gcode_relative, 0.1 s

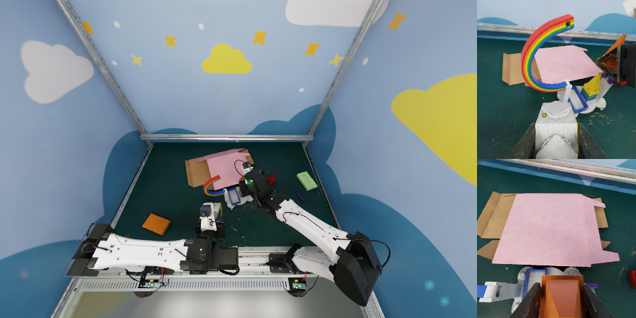R 320 -99 180, 75 29 -59, 36 -93 0, 38. L 154 30 211, 94 -3 -35, 0 -100 9, 38. Camera -52 -56 800, 63 -2 -78, -1 -100 2

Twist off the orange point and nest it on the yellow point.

T1 G91 G1 X0.0 Y0.0 Z0.0 A0.0 B0.0 C0.0 S31.3
T2 G91 G1 X0.2 Y-0.3 Z-0.2 A0.0 B0.0 C0.0 S0.0
